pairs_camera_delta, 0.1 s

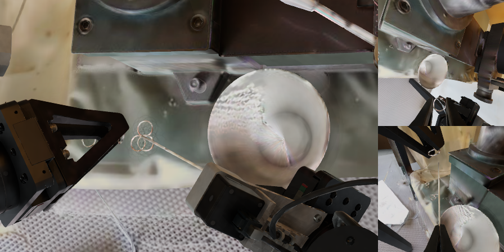R 40 51 634, -60 -42 68, 51 -85 -8, 2. L -64 5 610, 79 -31 52, 41 -36 -84, 18. Camera 722, -39 -15 -91

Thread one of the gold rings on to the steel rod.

R: position x=+0 y=+0 z=+0 grip=-2 | L: position x=+1 y=-6 z=-6 rotation rx=+2.1 ry=+0.4 rz=-0.5 grip=-1
